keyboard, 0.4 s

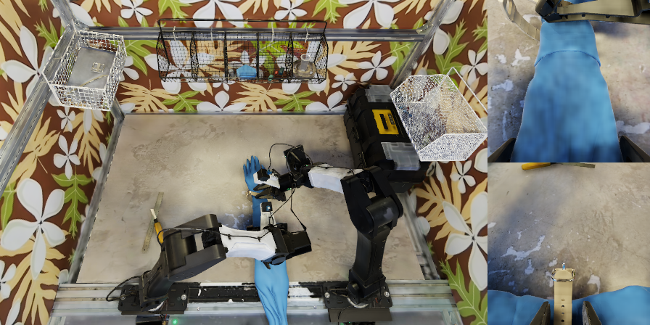R 59 881 443, -84 53 -9, -11 0 99, 26. L 81 912 328, -9 73 68, 99 2 11, 83. Camera 943, 1 84 54, 100 -1 0

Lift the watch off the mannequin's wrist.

R> s1 x13 L> x40
